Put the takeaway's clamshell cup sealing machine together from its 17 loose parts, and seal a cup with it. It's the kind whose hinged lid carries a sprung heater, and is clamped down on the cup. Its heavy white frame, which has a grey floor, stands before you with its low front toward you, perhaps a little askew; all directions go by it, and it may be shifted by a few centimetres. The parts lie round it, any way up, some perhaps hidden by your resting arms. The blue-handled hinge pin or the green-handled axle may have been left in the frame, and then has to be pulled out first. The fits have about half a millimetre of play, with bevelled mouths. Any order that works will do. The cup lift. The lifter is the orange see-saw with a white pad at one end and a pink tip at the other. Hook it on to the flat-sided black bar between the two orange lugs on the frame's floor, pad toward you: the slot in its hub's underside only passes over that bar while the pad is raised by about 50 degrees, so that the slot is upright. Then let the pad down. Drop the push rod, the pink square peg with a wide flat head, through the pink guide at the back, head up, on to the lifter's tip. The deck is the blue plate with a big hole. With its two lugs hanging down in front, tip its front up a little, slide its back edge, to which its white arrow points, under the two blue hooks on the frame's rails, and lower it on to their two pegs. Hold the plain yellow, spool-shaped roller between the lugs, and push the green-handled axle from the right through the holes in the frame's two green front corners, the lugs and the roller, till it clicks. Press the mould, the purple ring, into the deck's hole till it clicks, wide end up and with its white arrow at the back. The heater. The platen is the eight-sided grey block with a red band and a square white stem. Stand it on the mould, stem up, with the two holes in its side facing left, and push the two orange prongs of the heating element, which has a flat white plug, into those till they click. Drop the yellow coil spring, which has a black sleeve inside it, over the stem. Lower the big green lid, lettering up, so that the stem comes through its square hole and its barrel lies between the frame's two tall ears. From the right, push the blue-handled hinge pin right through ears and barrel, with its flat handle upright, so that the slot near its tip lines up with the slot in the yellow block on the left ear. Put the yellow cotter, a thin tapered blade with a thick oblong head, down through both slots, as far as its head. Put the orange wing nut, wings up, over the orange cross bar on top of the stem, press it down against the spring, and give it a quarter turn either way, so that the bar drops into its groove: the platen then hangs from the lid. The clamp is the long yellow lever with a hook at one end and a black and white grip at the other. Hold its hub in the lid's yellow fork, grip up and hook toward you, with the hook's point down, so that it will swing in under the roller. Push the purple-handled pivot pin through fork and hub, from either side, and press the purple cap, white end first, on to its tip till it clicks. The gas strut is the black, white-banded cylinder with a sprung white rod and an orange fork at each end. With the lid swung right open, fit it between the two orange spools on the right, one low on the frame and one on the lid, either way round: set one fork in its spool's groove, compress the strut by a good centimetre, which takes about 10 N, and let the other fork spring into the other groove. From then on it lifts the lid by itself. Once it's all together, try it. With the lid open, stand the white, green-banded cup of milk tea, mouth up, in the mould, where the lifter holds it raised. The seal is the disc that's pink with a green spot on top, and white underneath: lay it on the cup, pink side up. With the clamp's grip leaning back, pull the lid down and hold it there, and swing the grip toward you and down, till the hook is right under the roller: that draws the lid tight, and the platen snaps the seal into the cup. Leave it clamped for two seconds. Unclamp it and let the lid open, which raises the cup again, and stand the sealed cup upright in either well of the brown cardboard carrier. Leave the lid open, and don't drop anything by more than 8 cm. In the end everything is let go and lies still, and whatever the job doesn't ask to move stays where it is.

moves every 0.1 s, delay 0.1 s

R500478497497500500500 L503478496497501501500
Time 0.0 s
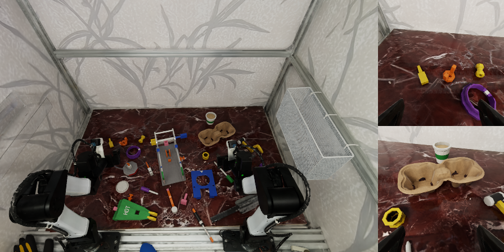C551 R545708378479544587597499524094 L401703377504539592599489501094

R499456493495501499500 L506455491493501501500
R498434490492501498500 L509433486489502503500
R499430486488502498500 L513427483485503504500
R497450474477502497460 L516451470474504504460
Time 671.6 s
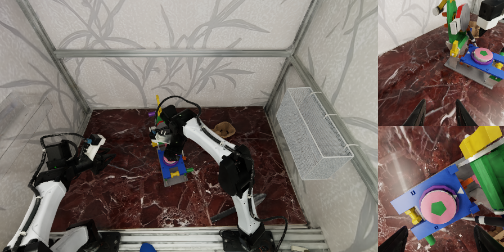C551 R481686364475597507523499597087 L419672354556547568577502436038

R500500498 L500509498495499501500
L501508498496499500500
L501507498496500500500
L501507498496500500500
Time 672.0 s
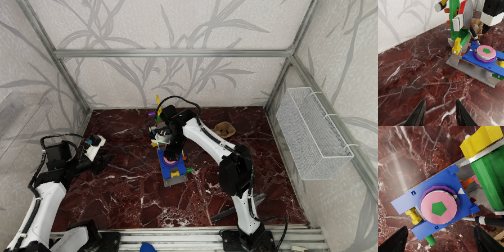C551 R481686364475597507523499597087 L419673354554548569578502437038

L501506498496500499500
L501505499
L501503500
L501502500
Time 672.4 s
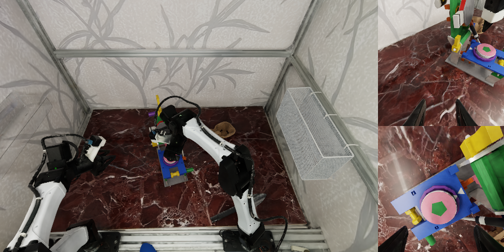C551 R481686364475597507523499597087 L418674353554550568578500437038

hold
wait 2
R497509499
R494516499
R493521499
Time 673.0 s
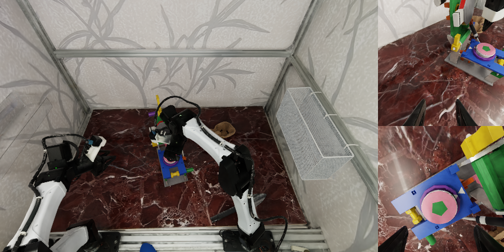C551 R481687363476597506523500597087 L419674353554551567578499437038

R493518501
R493516504
R493515505502502502500
R494516504
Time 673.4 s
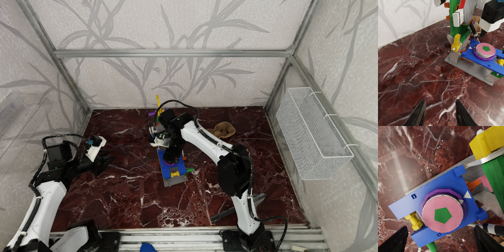C551 R479691362476597506522500598087 L419674353554551567578499437038

R494515503
R494512504
R495513504
R496514504
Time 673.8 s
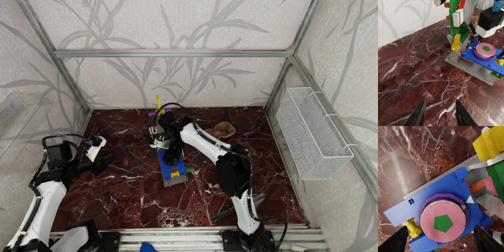C551 R478694362475597506523500597087 L419674353554551567578499437038

R496512504
R497509503
R497507502
R498506502
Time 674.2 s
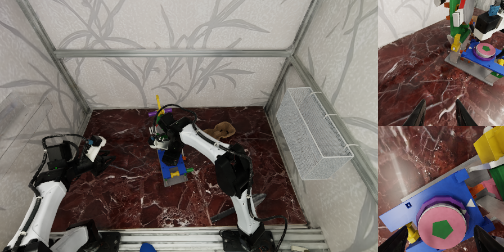C551 R478696363475597507523499597087 L419674353554551567578499437038

R498506502
R499506502
R499506502
R500504501
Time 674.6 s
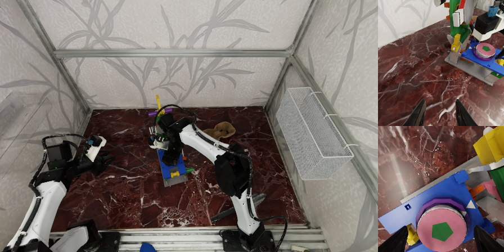C551 R478696363475596507523499597087 L419674353554551567578499437038

R500502501
hold
R500499500500500499495
R501500500500500499495
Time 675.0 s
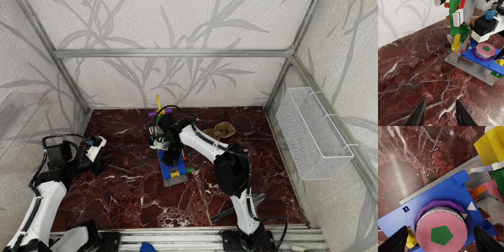C551 R477697363475596507524499597087 L419674353554551567578499437038

R501500500500500499490
R501499500500500499490
R501498500500500500490
R501498500500500500490
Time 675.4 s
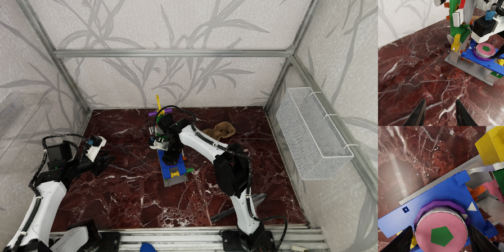C551 R477698363475597507524499597073 L419674353554551567578499437038

R501498500500500500490
R501498500500500500490
R501498500500500500490
R500498500500500500495
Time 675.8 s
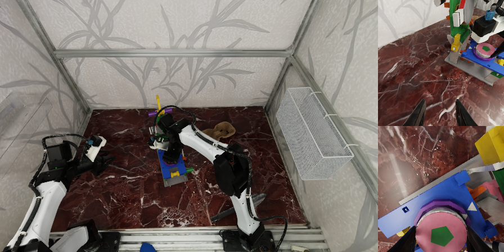C551 R477698363475597507524499597063 L419674353554551567578499437038

R500498500500500500495
R500499500500500500495
R500499500500500500505
hold
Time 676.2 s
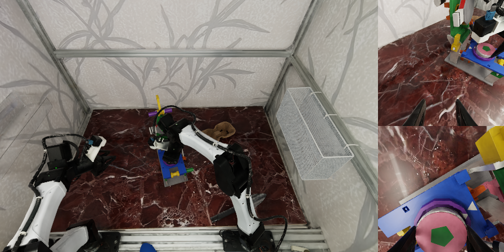C551 R477697363475597507524499597063 L419674353554551567578499437038

hold
R500486500
R500473500
R501463500
R502461498
R509469496498502499500
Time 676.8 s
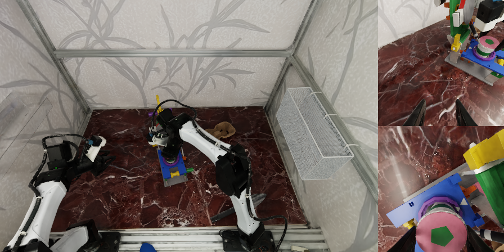C551 R477688364474596508524498597063 L419674353554551567578499437038

R515475496497504498500
R529488500497507498500
R539494504498508498500
R549497509499510499500
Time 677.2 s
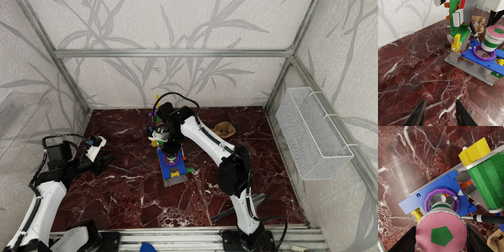C551 R480682363476597507526500597063 L419674353554551567578499437038

R538491507501508501500
R534487509504506503500
R533488512505505503500
R538492515504505503500
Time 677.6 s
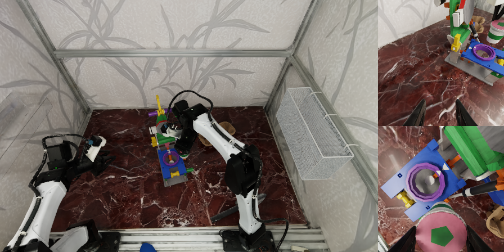C551 R493683366479598506536502593063 L419674353554551567578499437038

R530493515504504503500
R529494518505504503500
R528494519505504503500
R532495522505504504500
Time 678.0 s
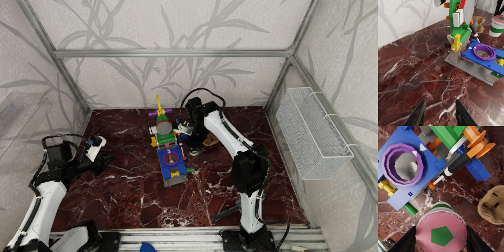C551 R504684371480598508543502590063 L419674353554551567578499437038

R526494518505503504500
R525496522504504504500
R522498525504504503500
R524500531503505503500
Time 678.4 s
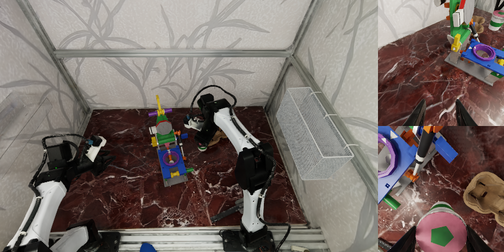C551 R514684377481598510549500587063 L419674353554550567578499437038

R517501527503503503500
R517506529502505503500
R514508531501505503500
R513508539502507503500
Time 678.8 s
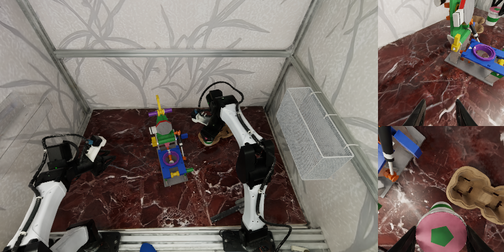C551 R522685387482597514556499583063 L419674353554550567578499437038

R509506530501505503500
R507509525500506503500
R503509521499507503500
R500509522500507503500
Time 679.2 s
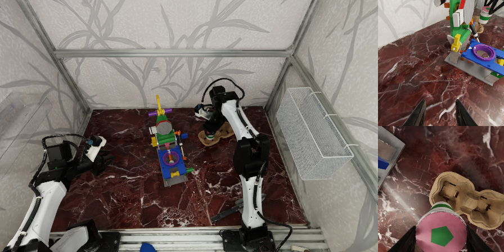C551 R525688397482597516560498580063 L419674353554550567578499437038

R500510519500507502500
R501509515500507502500
R502505511500505502500
R503504508501504502500
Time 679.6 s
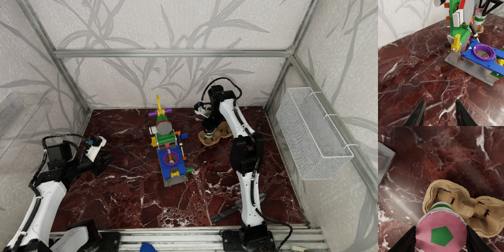C551 R524691402482597517564499576063 L419674353555550567578499437038

R503506506501503501500
R503508504501503501500
R502511505
R502512505
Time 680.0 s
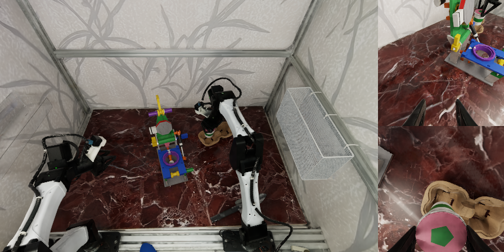C551 R524693403482597516566500575063 L419674353555550567578499437038

R502508507502502501500
R502505507503502501500
R502502506503502501500
R502502505502501501500
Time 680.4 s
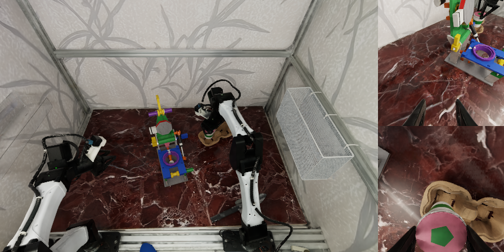C551 R524695403482597516567500575063 L419674353555550567578499437038

R502500505
R502499505503501501500
R502499505
R502499503
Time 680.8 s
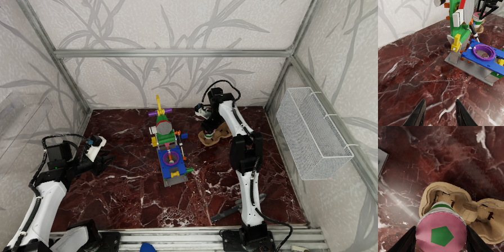C551 R524696403482597516567500574063 L419674353555550567578499437038

R501496502
R500495501
R499494500
R499493499
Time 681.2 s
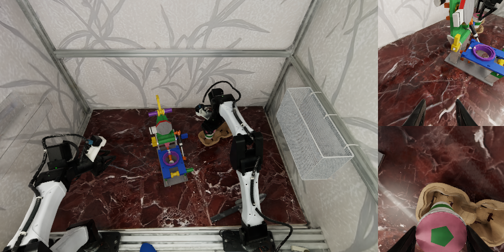C551 R525697404482597517568499574063 L419674353555550567578499437038

R499493499
R499494499
R499494499
R500497499
hold
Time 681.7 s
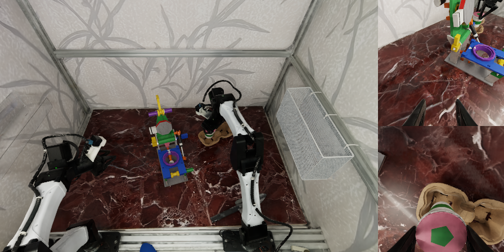C551 R525696404482597518568499574063 L419674353555550567578499437038

hold
R500502499
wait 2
R500504500
R500507500
R500509500499501500500
R500509502
